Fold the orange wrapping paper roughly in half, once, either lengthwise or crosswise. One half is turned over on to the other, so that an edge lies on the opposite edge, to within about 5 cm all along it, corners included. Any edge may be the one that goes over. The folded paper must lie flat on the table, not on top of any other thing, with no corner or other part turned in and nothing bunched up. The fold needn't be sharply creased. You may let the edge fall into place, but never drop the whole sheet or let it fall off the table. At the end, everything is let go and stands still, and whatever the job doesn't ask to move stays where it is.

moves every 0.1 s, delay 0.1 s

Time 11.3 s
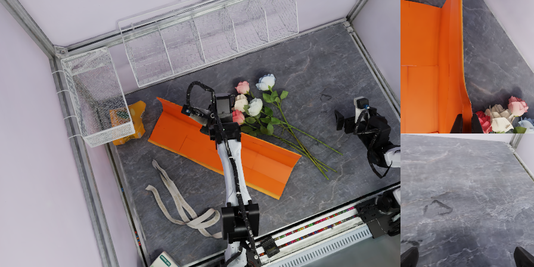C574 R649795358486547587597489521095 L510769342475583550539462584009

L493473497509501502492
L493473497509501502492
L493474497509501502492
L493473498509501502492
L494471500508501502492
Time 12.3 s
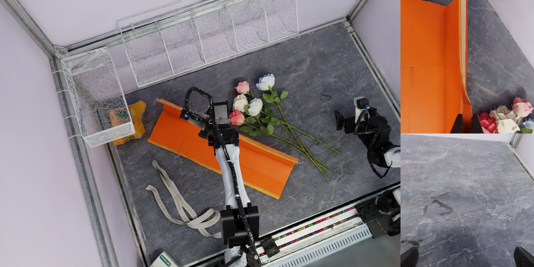C574 R649795358486547587597489521095 L509772340475582551540460583009

L495469500507501502492
L495469500507501502492
L495469500507500502492
L495469500507500502492
L495469500507500502492
L495469500507500502492
L495469500507500502492
L495471500507501502492
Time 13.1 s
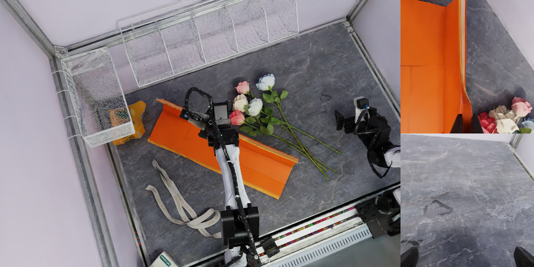C574 R649795358486547587597489521095 L509770340475581552540459582009

L496479501505501501492
L498489502503501501492
L500496504
L501498504
L501498504
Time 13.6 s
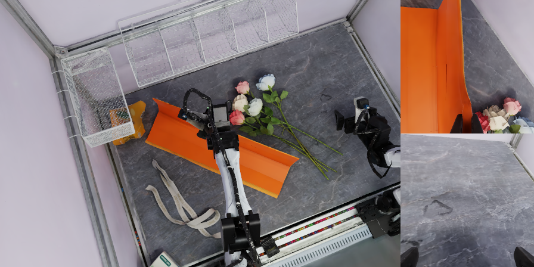C574 R649795358486547587597489521095 L508765339474579556540456580009

L501498504
L501498504
L501498504
L501498504
L501498503
L501499503
L501500502
hold
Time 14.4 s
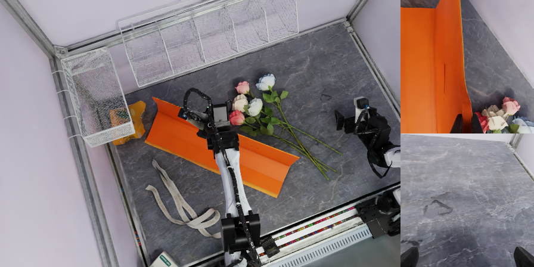C574 R649795358486547587597489521095 L508764339474578557541456580009

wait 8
L494503487502500498492
L487503474505500497492
L485504469505500497492
L482503467508499497492
L484506472511500496492
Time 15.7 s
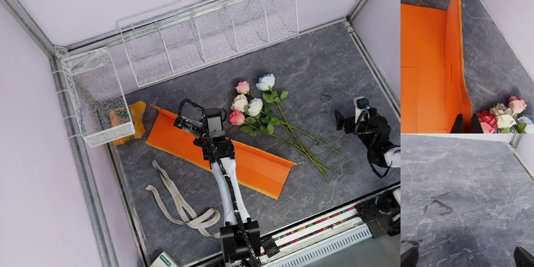C574 R649795358486547587597489521095 L504767333476578558539453579009

L488512475510501496492
L487514475510501496492
L486512475512502496492
L488509477511502497492
L488511477512502497492
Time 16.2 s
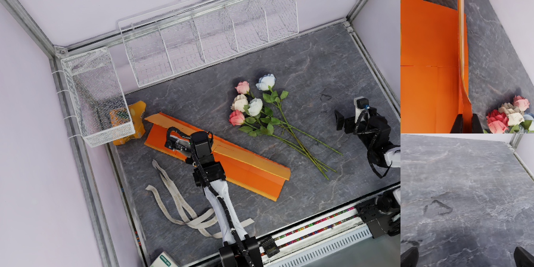C574 R649795358486547587597489521095 L497773320479573565534444575009

L489514479513502497492
L491515481511502497492
L491518483511502497492
L493515488512503498492
L494517487512503498492
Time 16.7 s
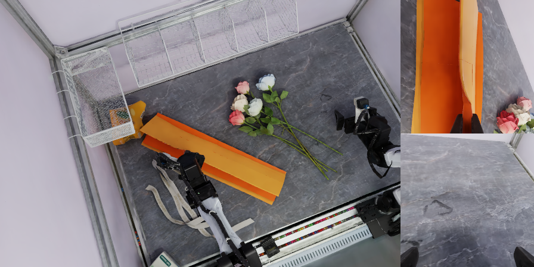C574 R649795358486547587597489521095 L492782311482568571530435569009

L497511491510503499492
L498507495509503499492
L499506497508502499492
L499510495506502499492
L500514494504501498492
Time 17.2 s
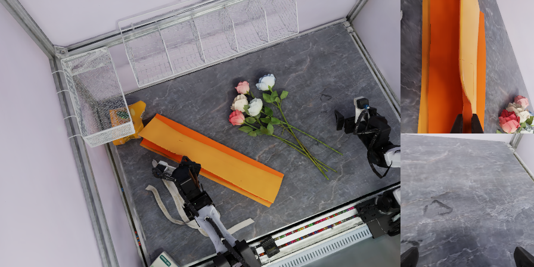C574 R649795358486547587597489521095 L490786307484561578530428562009

L500516494503501498492
L500516494503501498492
L501516493502501498492
L501515493502501498492
L501514494
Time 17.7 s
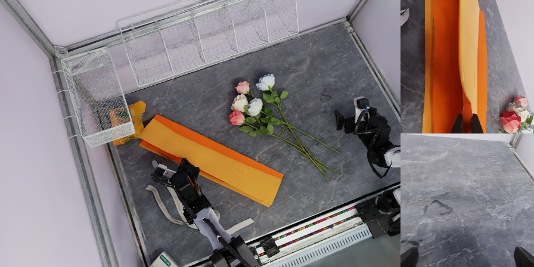C574 R649795358486547587597489521095 L489789306485558580529425559009

L501512495
L502510495
L502509495
L503510494
L503510494
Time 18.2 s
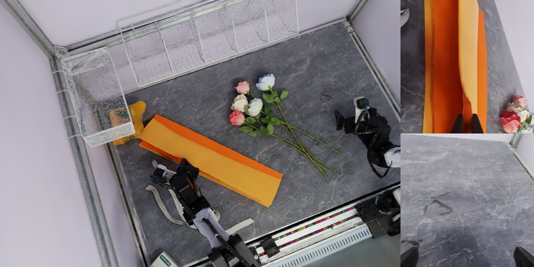C574 R649795358486547587597489521095 L489790306485556581529424558009

L503511494
L503511494
L503511494
L503511494
L503511494
L502510494
L502506496
L501502499
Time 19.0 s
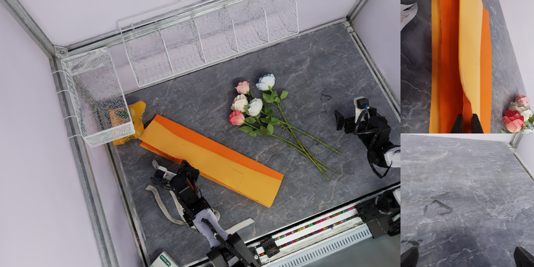C574 R649795358486547587597489521095 L489792305486557581528424559009

hold
hold
L501501500500500500527
L501501500500500500527
L501501500500500500521
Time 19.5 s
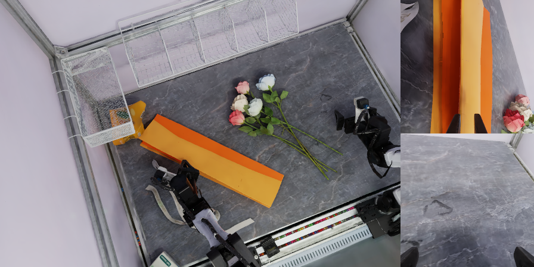C574 R649795358486547587597489521095 L489792305486557581528424558024

hold
L501501499
hold
L501491491
L502482482
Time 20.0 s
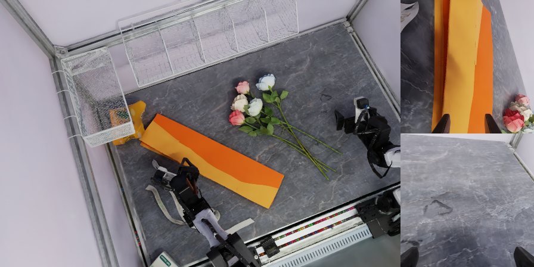C574 R649795358486547587597489521095 L489792305486557581529424558035

L502470479
L502461482
L504461488
L504461492498502498500
L503472495498501498500
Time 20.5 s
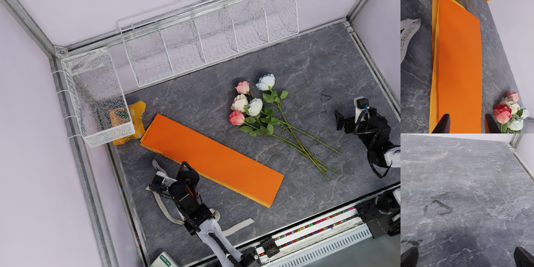C574 R649795358486547587597489521095 L489781299485555582529423557035

L503484495498501498500
L503495495497501498500
L502496497
L500493499
L499491500
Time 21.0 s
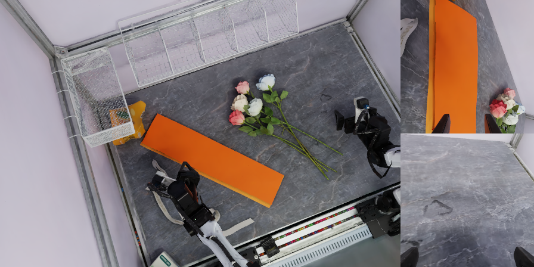C574 R649795358486547587597489521095 L489778298487558581528424559035

L499490501
L499490501
L498490501
L498490501
L499489501
L499490501
L498490501
L498489501
L498489501
L498489501
L498489501
L498489501
L499490501
L500493500
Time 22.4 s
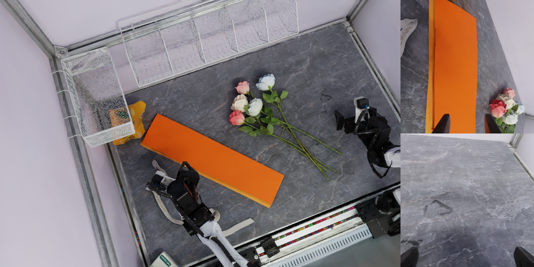C574 R649795358486547587597489521095 L489776298487558581528424559035

L501496499
L500497499
L500497500
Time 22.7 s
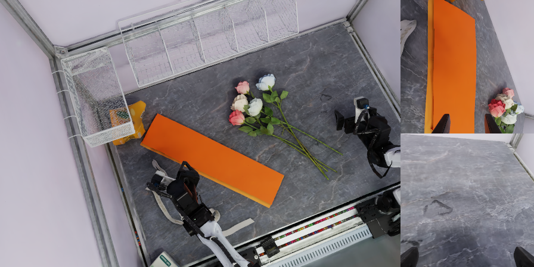C574 R649795358486547587597489521095 L489776298487558581528424559035

done
